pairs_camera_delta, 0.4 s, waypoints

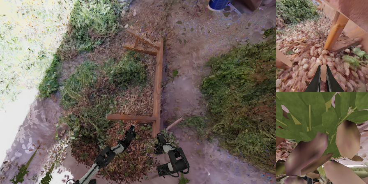R 144 532 1344, -42 46 78, 15 88 -45, 31. L -47 357 1457, 29 -58 76, 95 29 -14, 12. Camera 1520, 0 -45 -89

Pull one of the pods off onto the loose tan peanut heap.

R: grip=-31 | L: position x=-4 y=+1 z=+2 rotation rx=-0.6 ry=-0.5 rz=+0.1 grip=+19
